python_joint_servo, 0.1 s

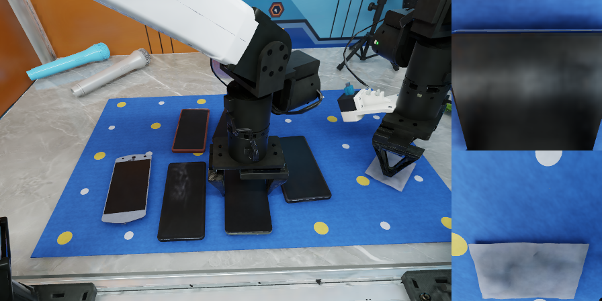R joints 10 89 52 -59 4 -37, 222 -275 46, -7 -7 -99, 74 -67 0, 93. L joints -60 114 78 -55 1 -59, 179 -6 20, -2 0 -100, -2 -100 0, 72. Camera -108 26 392, 72 0 -70, -3 -100 -3
right.servo_j([0.181, 1.546, 0.914, -1.029, 0.063, -0.650])
right.gripper.move(0.093)
left.servo_j([-1.042, 1.993, 1.363, -0.963, 0.016, -1.022])
left.gripper.move(0.072)

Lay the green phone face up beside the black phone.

right.gripper.move(0.094)
left.servo_j([-1.039, 1.987, 1.354, -0.955, 0.001, -1.030])
left.gripper.move(0.061)
